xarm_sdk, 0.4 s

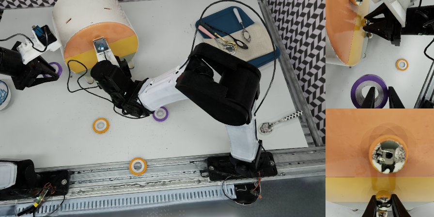R 344 76 133, 91 31 -28, 33 -94 2, 24. L 247 196 213, 24 -49 -84, -89 -46 2, 19. Camera -109 -67 713, 42 -3 -91, -9 -100 -1
right.set_servo_cartesian([343.9, 76.3, 133.4, 176.4, -73.8, 22.7])
right.set_gripper_position(225)
left.set_servo_cartesian([246.6, 196.3, 212.5, 178.9, -32.8, -62.1])
left.set_gripper_position(177)

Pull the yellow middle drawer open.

right.set_servo_cartesian([326.0, 70.0, 135.0, 178.2, -74.1, 21.0])
right.set_gripper_position(197)
left.set_servo_cartesian([246.5, 196.2, 212.5, 178.8, -32.8, -62.1])
left.set_gripper_position(141)
